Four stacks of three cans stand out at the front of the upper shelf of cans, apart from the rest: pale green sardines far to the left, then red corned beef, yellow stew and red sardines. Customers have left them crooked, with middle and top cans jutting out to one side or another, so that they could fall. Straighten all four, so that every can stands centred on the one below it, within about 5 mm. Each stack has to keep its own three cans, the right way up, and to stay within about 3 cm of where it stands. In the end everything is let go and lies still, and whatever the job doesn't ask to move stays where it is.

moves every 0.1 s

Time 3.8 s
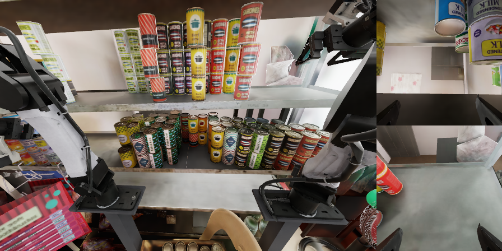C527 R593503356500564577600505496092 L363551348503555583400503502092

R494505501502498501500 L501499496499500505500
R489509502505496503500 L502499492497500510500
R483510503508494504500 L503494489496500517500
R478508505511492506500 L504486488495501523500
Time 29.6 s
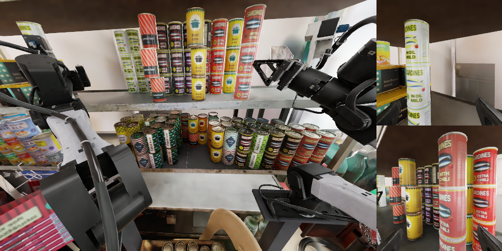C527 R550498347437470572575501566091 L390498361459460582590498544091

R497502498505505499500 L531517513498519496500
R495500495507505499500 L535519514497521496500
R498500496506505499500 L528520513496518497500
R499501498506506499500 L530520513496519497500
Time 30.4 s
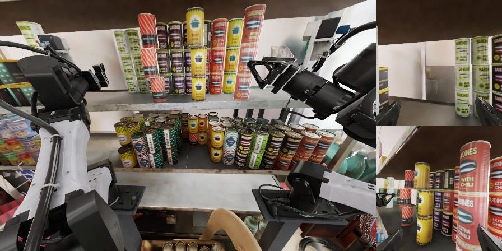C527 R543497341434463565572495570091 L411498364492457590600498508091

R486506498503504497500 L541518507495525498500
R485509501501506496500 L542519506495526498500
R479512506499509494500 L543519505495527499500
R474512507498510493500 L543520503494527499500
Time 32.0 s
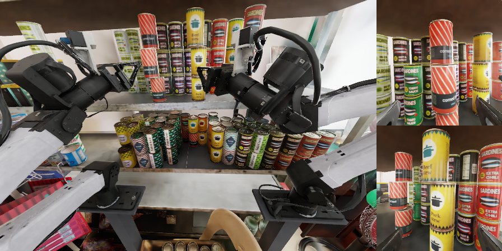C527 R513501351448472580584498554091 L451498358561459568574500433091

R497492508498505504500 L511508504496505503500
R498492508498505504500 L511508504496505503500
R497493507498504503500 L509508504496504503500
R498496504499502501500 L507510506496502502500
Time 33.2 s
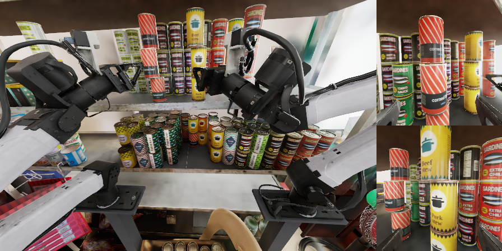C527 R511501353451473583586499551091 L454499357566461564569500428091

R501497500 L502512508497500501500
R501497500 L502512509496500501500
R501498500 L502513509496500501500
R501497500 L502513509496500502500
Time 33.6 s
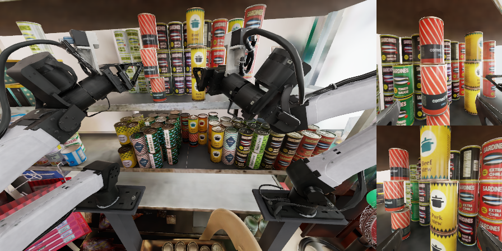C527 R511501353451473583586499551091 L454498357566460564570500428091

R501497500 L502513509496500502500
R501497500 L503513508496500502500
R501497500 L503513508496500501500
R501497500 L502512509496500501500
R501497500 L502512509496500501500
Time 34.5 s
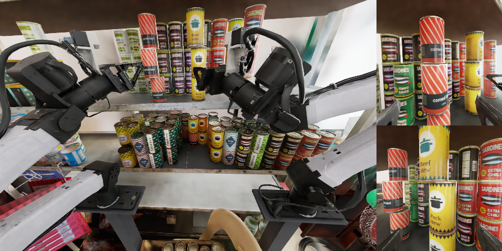C527 R511501353451473583586499550091 L454499357566461564570500429091

L503512508496501501500
L502512508496500501500
L502512509496500502500
L502512509496500502500
R498487508500495500500 L507508513495498503500
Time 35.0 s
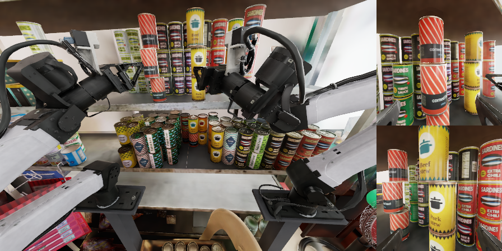C527 R511501353451473583587498550091 L455499357566461564569499428091

R496475516499491501500 L511503517493496505500
R496472512500489504500 L509499516495494505500
R490471510500485507500 L506492521496488506500
R481477513498482503500 L509492526494485508500
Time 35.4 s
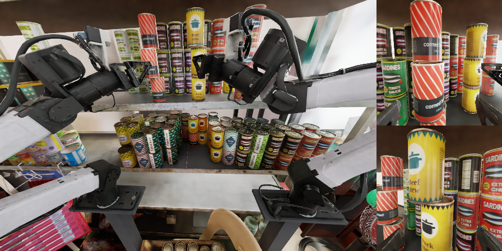C527 R511494359448474582585498553091 L459499360568469566569497427091

R475478517497480501500 L512492535491483510500
R472476516497478501500 L510494540490480511500
R471474512498477501500 L502496530494483507481
R469474510498477501500 L496498517498488504481
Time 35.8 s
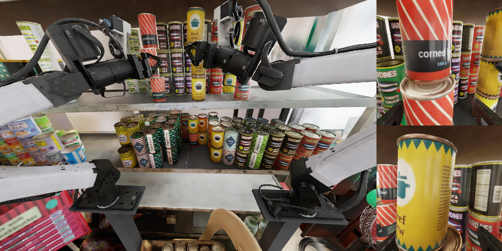C527 R504485369436478573576498566091 L465496370562483577578497437077

R477485503498482502486 L493500507500493501475
R484498497497487501486 L495500503500497500484
R492509495497491500483 L498501501500499501481
R497510498497494499490 L499500500500499501487
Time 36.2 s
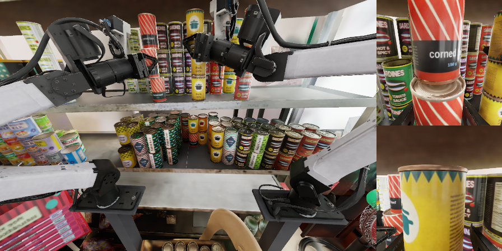C527 R500482369429477566568500573073 L463496371558483579580497440053

R500510501497496499488 L500495500500500501460
R501509501497497499492 L499489501500500501460
R502509501497497499488 L504487503501499500460
R502509502497498500491 L509485505503499499490
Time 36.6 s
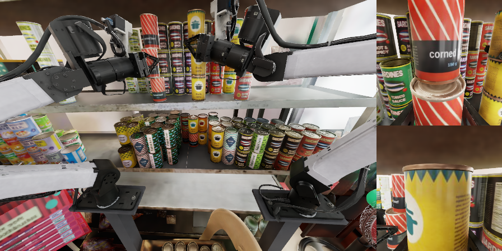C527 R500482370428477565567499574055 L465496372559486580580497440052

R502508502497498500486 L511494508502499500490
R501508500497498500490 L512504510501499501490
R500507500497499500527 L506505504
R500507500498499500527 L502507500502500500490
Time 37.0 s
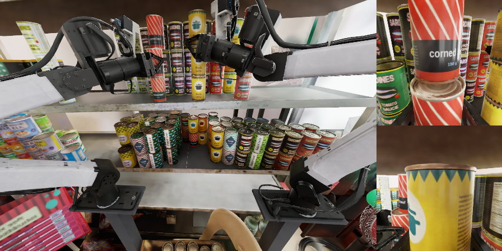C527 R501482370427477565567499574070 L468496374558485580581497441052

R508517492498502500529 L499509498
R516527484499504500514 L500511499
R521533483499506500507 L501512500
R521534480499507500500 L502513501
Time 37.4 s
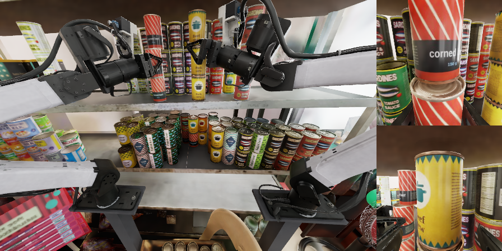C527 R506486365430474567569500572091 L467496373558482580581497441052

R521538479499509499500 L502513502
R517536483499508498500 L503513502
R518535485499509498500 L503513502498500502524
R516535485499509498500 L503514502498500502524
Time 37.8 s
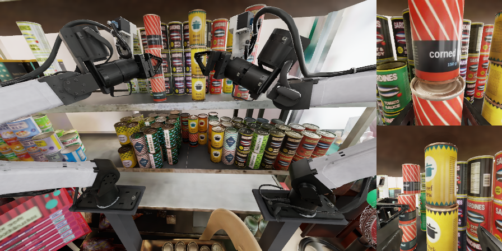C527 R511493357435471570573501568091 L467496373558482580581497441065

R515535485499508497500 L503513502498500502521
R511530491498508497500 L503512502
R506520497498506497500 L504506502503501500516
R502514501498503497500 L505501503507501498516
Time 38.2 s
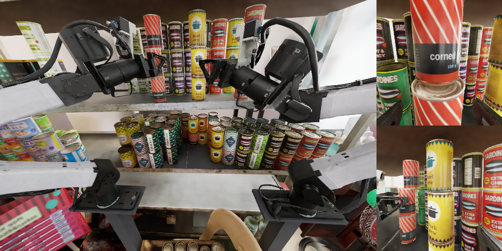C527 R514497354439470573577501564091 L467495373557480579581496441084

R500512502498501497500 L505501503508501498508
R499512501498500497500 L506505504506501500500
R499512501498500497500 L507507504505501501500
R499511500 L508511505502501503500
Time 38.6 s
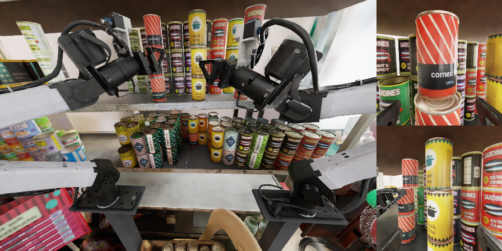C527 R514497354439471574577500564091 L466490372555466576580497441091

R500511500 L506512505500501504500
R500510500 L505510503499501503500
R500510500 L503507502
R500510500 L503506501499501502500
R500510500 L503506501
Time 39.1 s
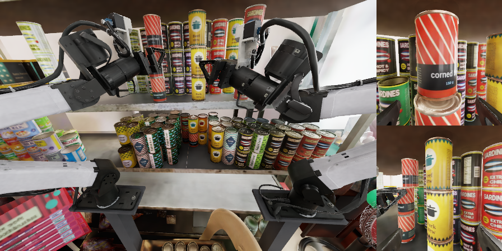C527 R514497354439471574577500563091 L467490373555466576580497441091

R500510500 L503506501
R499510500 L503506501
R498510501 L503506501
R498508501 L503506501
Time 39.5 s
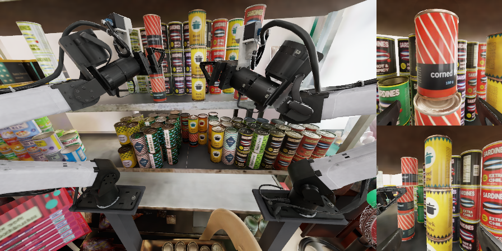C527 R515498354439472574577500563091 L467490373555466576580497441091

R498507501 L503505501
R498507501 L503505501
R498507501 L502504501
R498507501 L502505502
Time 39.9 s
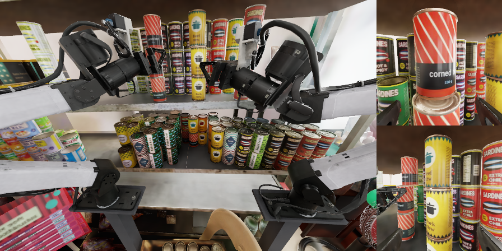C527 R515498354439472574577500563091 L467490372556466576580498440091

R498506501 L502504501
R498505500 L502504502
R499503500 L502504502
R499503500 L502504502
R499503500 L502504502
R499503500 L501504502
R499502500 L501504502
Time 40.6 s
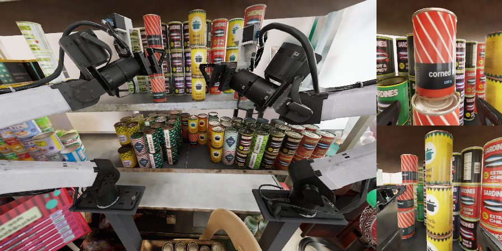C527 R515499354439473575577500563091 L467491372556466576580498440091

L502504502
L501504502
L501504502
L501504502
L501504502
L501504502
R494485507503500503500 L501487503504498498500
R489468513505499506500 L501470505508496495500
R485456517507499508500 L500459506511494493500
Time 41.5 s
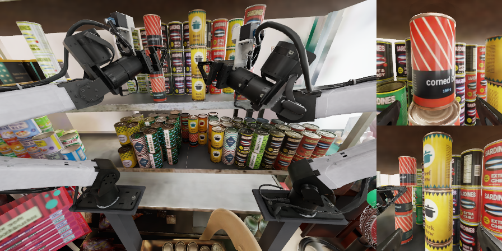C527 R514498356440472575578500562091 L468489374555464575580498440091

R484449516508498508500 L497453505512493492500
R484450515508497508500 L494464501508495494481
R487446514509497509500 L495478499504496497481
R486447514509497509500 L494486497502498497475
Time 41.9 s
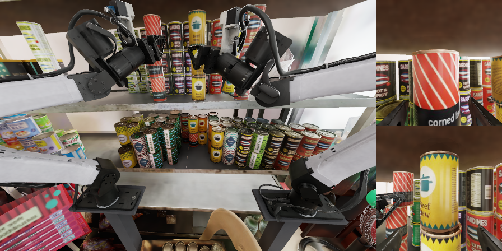C527 R507487364442465574579500562091 L469480376551456574582500443073

R485450514509497508500 L495490497502499498484
R491462508507497506481 L496490497501499498481
R497474502505497505481 L495490497501499497487
R501483497503497503476 L495489497501499497460
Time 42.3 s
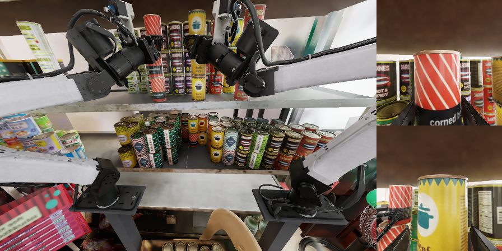C527 R502479368442460571578499563069 L469480376550456574583500444053

R502486496502498503484 L496488498501499498460
R503485497502499503480 L494492494500499499460
R503485497502499503487 L492497490500498500490
R503482497502499503460 L490498486
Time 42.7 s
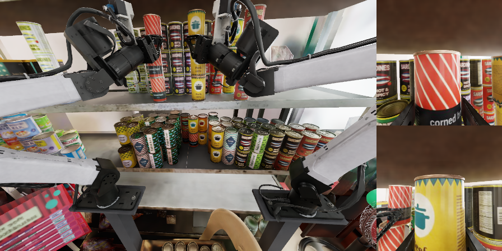C527 R502479368442460571578499563053 L468480375551457575583500444053

R503480497502499503460 L491501486
R505485495502499502460 L493501492500499499490
R507490493501500501490 L496501497501499498490
R509491492 L499502502
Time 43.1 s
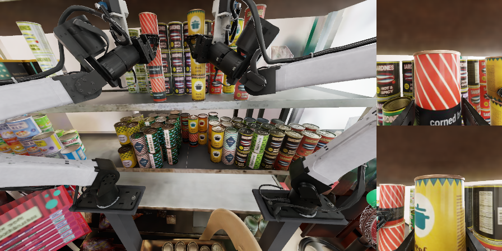C527 R502479368442462572578498563053 L466480372551456574583500444053

R511491492 L502505505500500498490
R508494494502500503490 L500504503
R504496497502499503490 L499503500500501498490
R501498499502498503490 L499502499500500498524
